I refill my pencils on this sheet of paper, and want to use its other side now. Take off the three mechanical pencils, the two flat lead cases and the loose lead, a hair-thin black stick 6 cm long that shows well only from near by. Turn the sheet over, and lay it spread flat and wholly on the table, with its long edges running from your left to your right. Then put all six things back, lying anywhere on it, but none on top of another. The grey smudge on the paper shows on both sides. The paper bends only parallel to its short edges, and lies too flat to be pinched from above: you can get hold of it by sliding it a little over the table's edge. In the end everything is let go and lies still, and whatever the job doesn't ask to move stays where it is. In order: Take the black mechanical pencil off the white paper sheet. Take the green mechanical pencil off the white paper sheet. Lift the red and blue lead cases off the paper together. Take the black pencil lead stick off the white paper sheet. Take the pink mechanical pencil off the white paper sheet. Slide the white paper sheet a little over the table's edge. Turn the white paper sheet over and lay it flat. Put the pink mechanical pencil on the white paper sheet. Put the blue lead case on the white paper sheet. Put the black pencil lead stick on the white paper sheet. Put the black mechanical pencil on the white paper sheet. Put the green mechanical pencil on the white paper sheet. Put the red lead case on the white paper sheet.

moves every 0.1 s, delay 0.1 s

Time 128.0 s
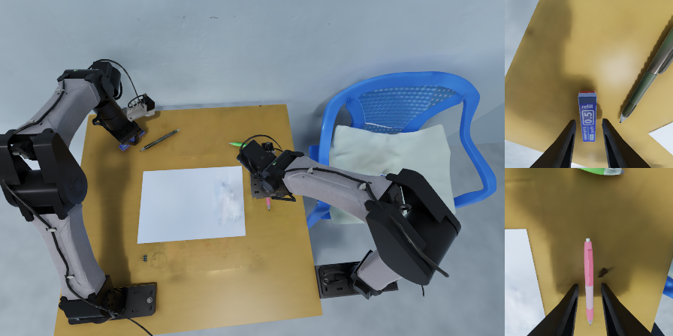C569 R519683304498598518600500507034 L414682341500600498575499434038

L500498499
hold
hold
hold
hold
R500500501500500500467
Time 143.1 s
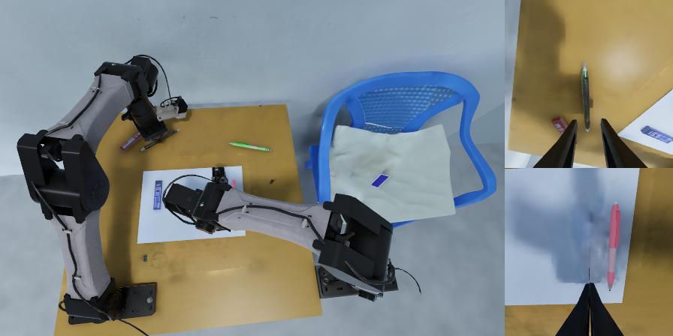C569 R487677284499598519600500505002 L435677341499600498557499418034

R499498500
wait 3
R499508499 L500506502501499499500
R499515499 L500512504501498499500
R499519499 L500516504
R500523499 L499521503
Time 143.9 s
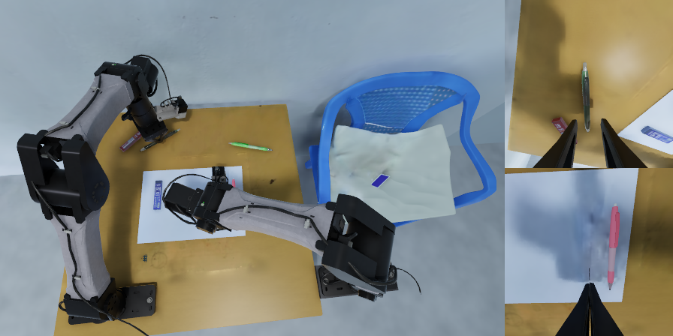C569 R486676284498598519600501505002 L435677341499600498557499418034

R500523499 L499522502
R500521499 L499521501
R500520499 L499518502
R501520499 L499515502
R502519498 L499513501
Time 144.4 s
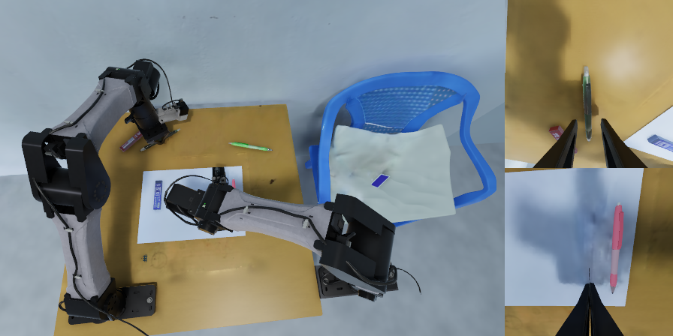C569 R486678284497598520600502505002 L435681342499600498557499418034

R502519498 L499512500
R502519498 L499511499
R502519498 L499511499
R502517498 L499508500
R501513498 L499505501
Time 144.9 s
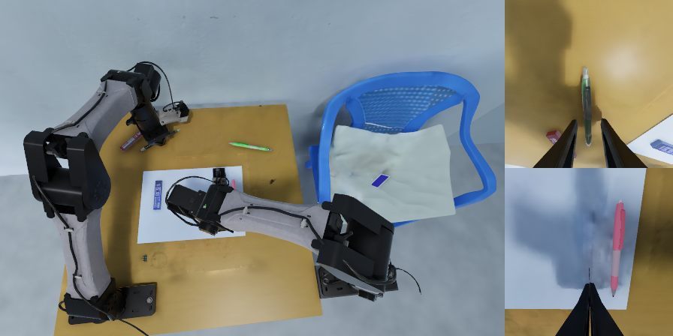C569 R486681284497598520600502505002 L435683342499600498557499418034

R500507499 L499502501
R499502499
hold
hold
hold
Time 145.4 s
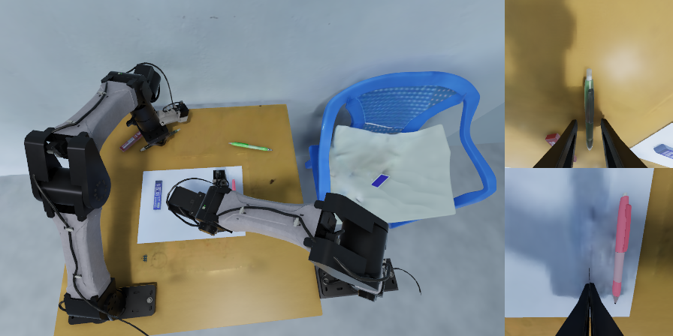C569 R486683284498598519600501505002 L434684342499600499558499418034

hold
R500500499500500499514 L501500499499500500466
R500500499500500499512 L501500499499500500466
R500500499500500499506 L501500499499500500486
L501500499499500500492
L501500499499500500492
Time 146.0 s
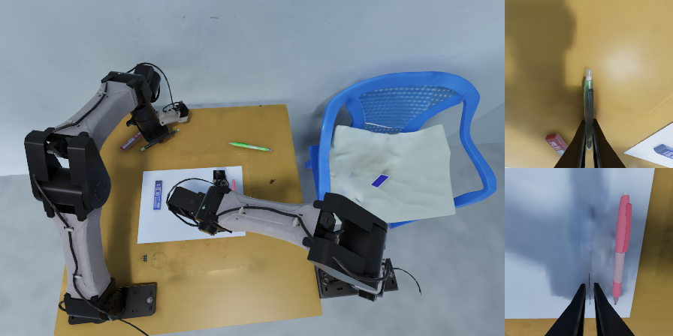C569 R486683284498598519600501505014 L434684342499600499558499418009

L500500499499500500492
R501481502 L501483498
R501463503 L501466497
R505453514501492500500 L507454479500489500492
R512450524501483501500 L513448459500478500492
R522460539501471501506 L519457435500466500492
R523468549502462502506 L526461427503458500492
